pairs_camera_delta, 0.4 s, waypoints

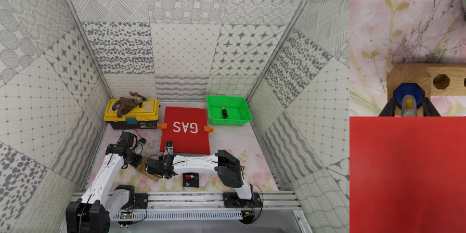R -33 243 831, 3 -5 100, 100 7 -2, 34. L -213 249 805, 11 43 90, 88 38 -29, 34. Camera 886, 2 -63 -77

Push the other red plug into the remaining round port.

R: position x=-3 y=+11 z=-13 rotation rx=-2.0 ry=-0.7 rz=-0.8 grip=-1 | L: position x=-1 y=+2 z=+2 rotation rx=-0.1 ry=-0.4 rz=+0.0 grip=-1
